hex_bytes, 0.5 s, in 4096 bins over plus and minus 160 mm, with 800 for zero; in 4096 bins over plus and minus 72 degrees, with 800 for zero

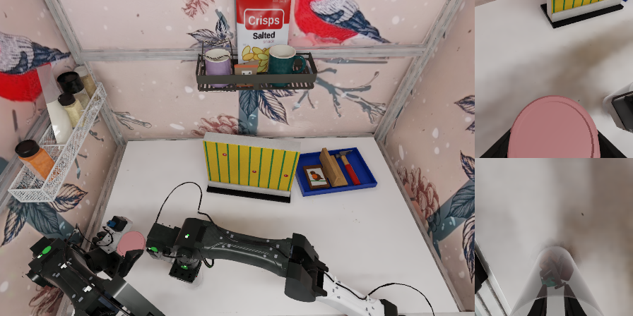R -151 810 272, -19 98 6, 27 0 96, 18. L -304 738 311, 41 66 63, 84 0 -55, 74. Camera 888, -1 76 65, 100 1 0

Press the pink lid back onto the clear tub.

80B8245048028D8827D16800800800800800800606
